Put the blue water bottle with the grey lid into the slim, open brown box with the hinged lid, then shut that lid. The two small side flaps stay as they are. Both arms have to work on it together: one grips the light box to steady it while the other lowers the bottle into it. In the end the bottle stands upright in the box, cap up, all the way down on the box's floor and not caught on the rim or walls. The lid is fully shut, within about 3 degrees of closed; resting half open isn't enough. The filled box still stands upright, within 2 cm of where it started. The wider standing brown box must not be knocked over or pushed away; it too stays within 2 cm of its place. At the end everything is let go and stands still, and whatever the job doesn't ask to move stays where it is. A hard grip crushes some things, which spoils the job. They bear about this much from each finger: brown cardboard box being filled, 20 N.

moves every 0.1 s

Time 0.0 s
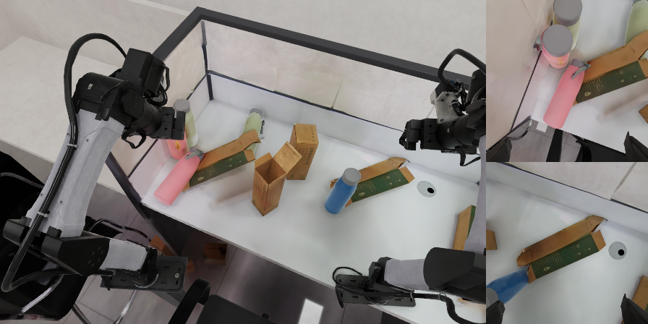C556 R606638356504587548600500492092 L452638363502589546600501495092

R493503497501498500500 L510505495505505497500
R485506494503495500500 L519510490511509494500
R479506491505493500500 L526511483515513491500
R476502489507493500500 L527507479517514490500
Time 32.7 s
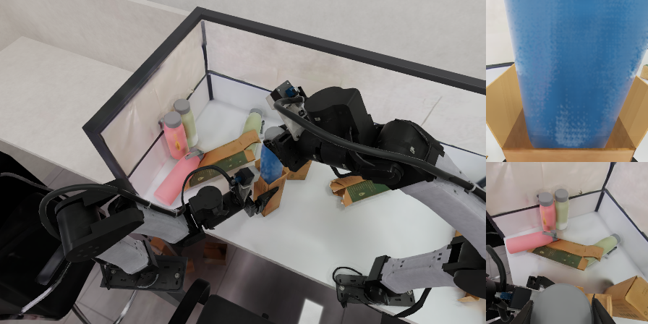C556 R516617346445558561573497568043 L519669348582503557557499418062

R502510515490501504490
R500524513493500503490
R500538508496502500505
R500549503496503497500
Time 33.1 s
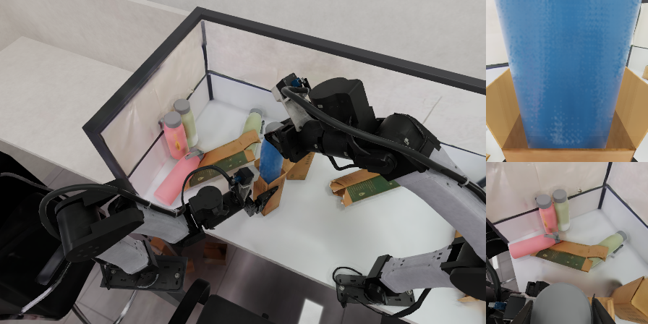C556 R516621350443558558574506567043 L519669348581503558558499419062

R501556500493504492507
R503558500491505488500
R503545500493504489500
R503549501491504485500
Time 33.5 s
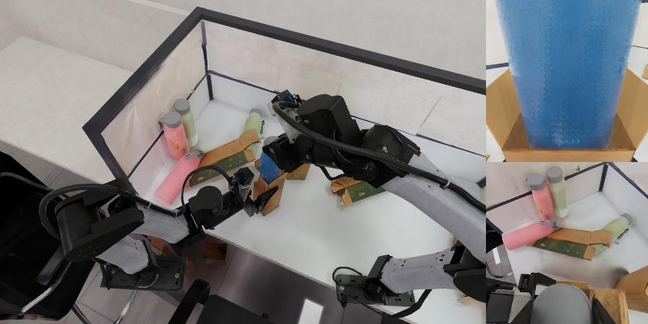C556 R516631350447563556577509563043 L519669348581503558558499419062

R502555501489504482500
R502554501489503482500
R503548501492503484500
R503542501494502486500
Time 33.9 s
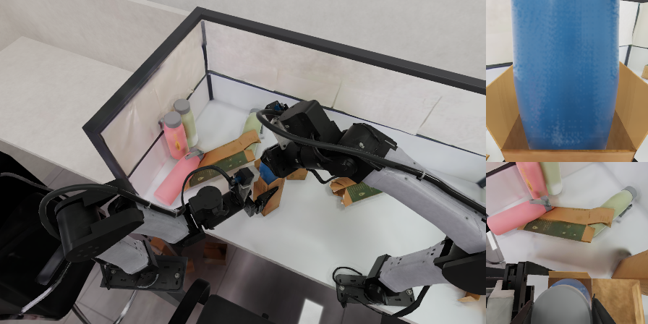C556 R516643350456574550581508559043 L519669348581503558558499419062

R503541500495501486500
R504542500494500485500
R504540499495499486500
R504538499496499487500
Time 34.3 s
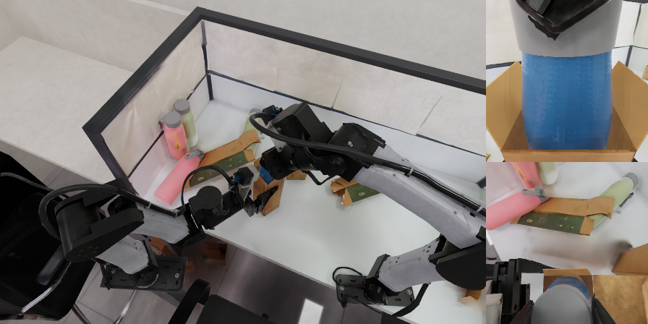C556 R516648350461578548582507556043 L519669348581503558558499419062

R504535499498498489500
R504534499499498490500
R504532499499497490500
R504528498500497490500
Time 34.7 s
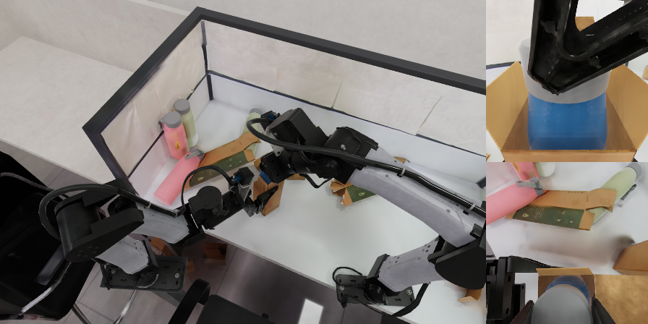C556 R516652350462580547583506556043 L519669348581503558558499419062

R504526498500497491500
R504525499500497491500
R504523498500497491514
R504520498501497492509
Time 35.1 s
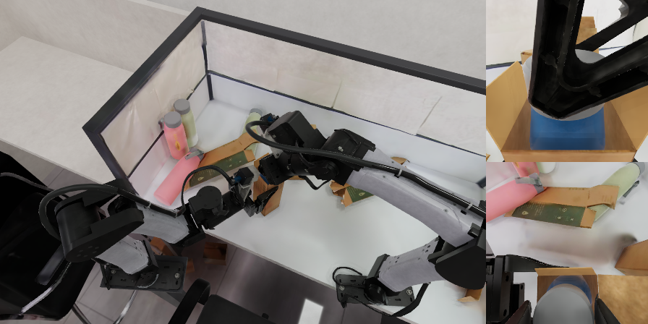C556 R515654349462581545582508556051 L519669348581503558558499419062

R504519499501497491500
R509518503502499490500
R509517504503499490500
R509516504503499491500
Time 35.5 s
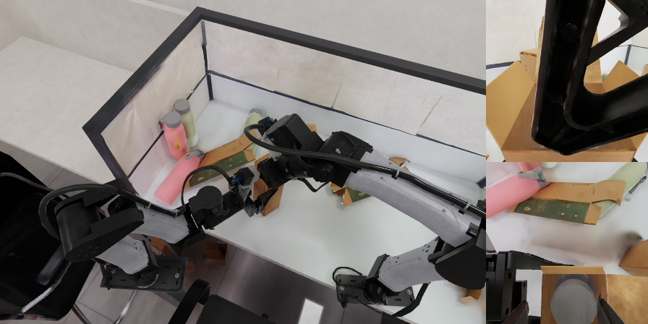C556 R515656349462581544582508557052 L519669348582503558558499418062

R507512504503499492500
R504507504502499494500
R503503503502500496500
R502501502
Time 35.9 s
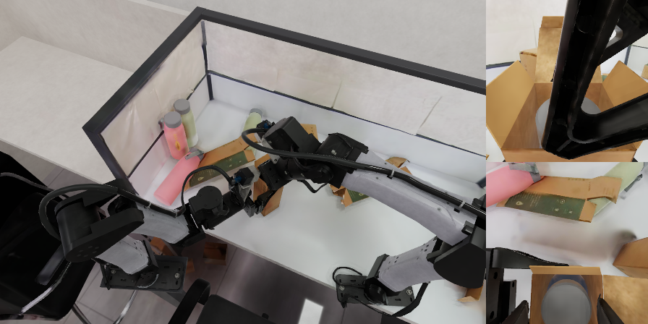C556 R516658349466583545581502558052 L519670348582503558558499418062

R501501501
hold
hold
hold
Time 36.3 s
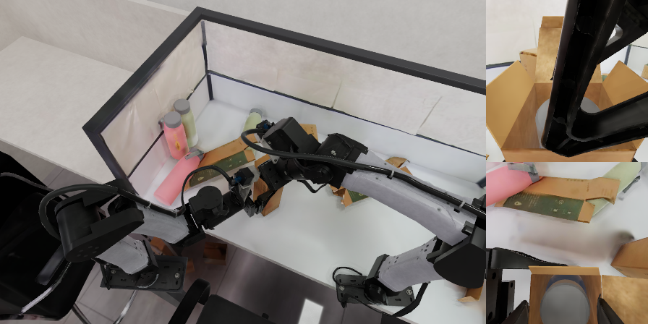C556 R516658349467582546581501558052 L519670348582503558558499418062

hold
R507482493500500501492
R513463486501500502492
R524462484503501504484
R530462487507501509484
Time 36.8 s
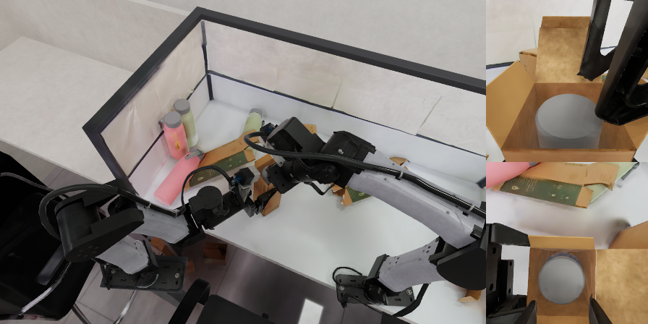C556 R520657345471586542581498559039 L519670348582503558558499418062

R537468486508502509484
R540490493506502506484
R537509503504502505484
R534520508503501504487
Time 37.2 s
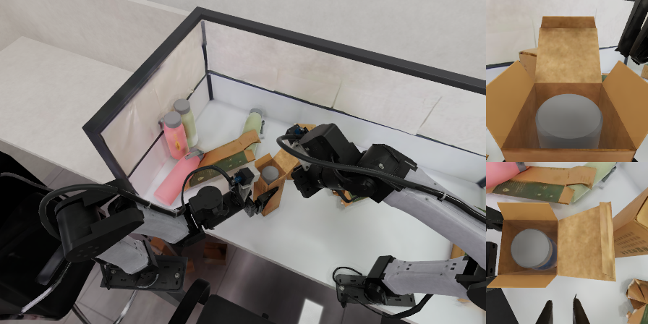C556 R532653343468581549582498557014 L519670348582503558558499418062

R524513504502499505490
R512512509503498506493
R503514518504498507500
R502513515502498505500
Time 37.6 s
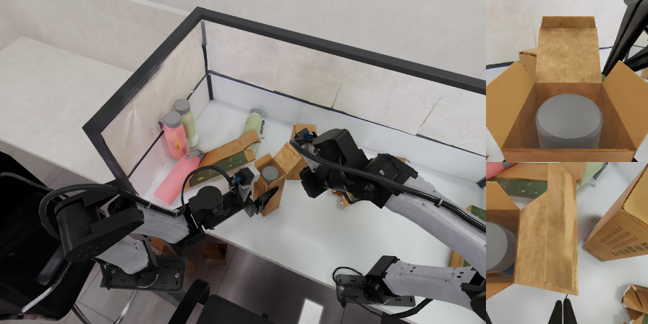C556 R538662348466579552582498557000 L519670348582503558558499418062

R495504517500498504500
R485495523500498504500
R478470518500499504500
R472440511501500505500
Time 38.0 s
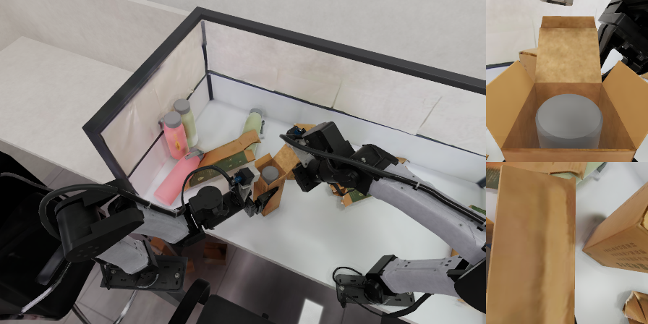C556 R535665353469583546581497559000 L519669348582503558558499418062

R466434502503501507500
R459446497504502508500
R468467493501504505500
R473483494500506504500
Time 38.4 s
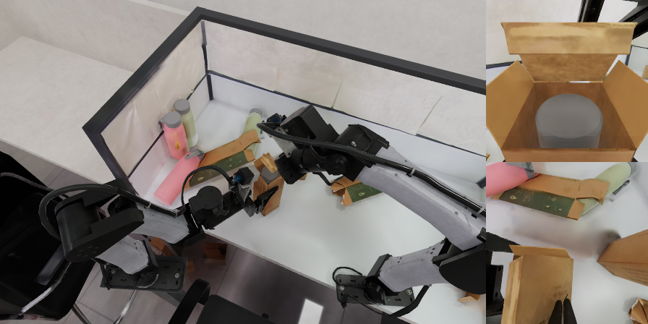C556 R522653350467583544578498563000 L519669348581503558558499419062

R477490497500507505500
R483492498500507505500
R488494500500507505500
R492494502501506505500
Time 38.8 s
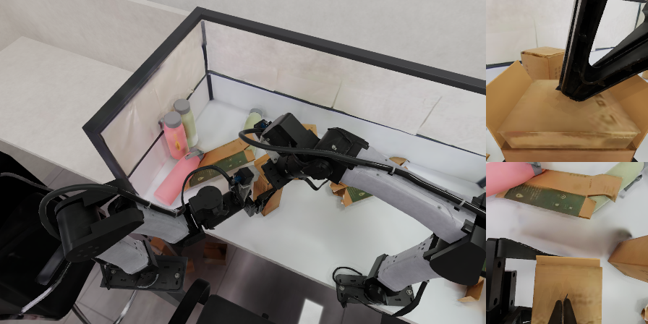C556 R517657348469585543579498561000 L519669348581503558558499419062

R493495502501505505500
R493496503501505505500
R495496502501504505500
R498499502500504504500
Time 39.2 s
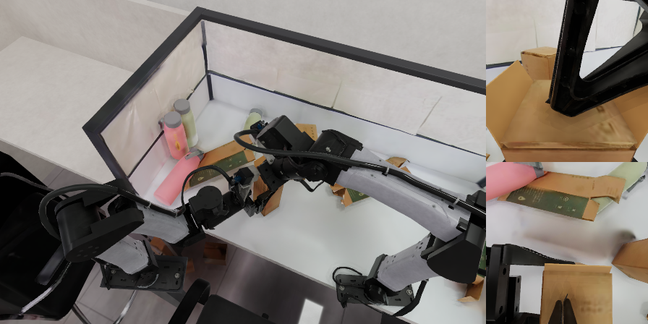C556 R515657348469584543579498561000 L519669348581503558558499419062

R500501501500504503500
R500503501500504503500
R501506500499503503500
R502506499498503502500
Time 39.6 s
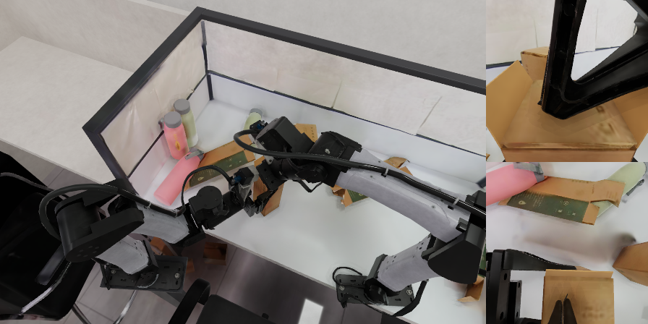C556 R514657349468583545580499560000 L519670348581503558558499419062

R503506498498503501500
R503506498498503501500
R503506498498503501500
R503506498497503501500
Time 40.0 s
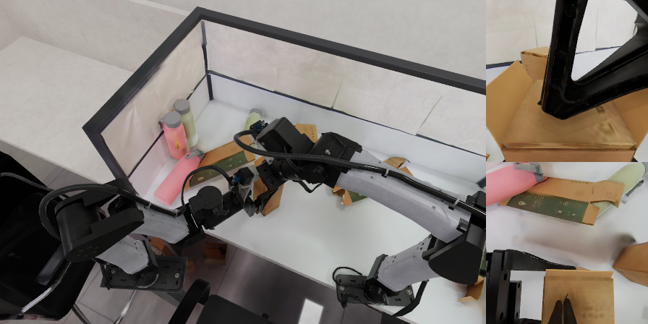C556 R514657349467583546580499560000 L519670348581503558558499419062

R503506498497503501500
R502506498497502501500
R502505499497502500500
R502505499
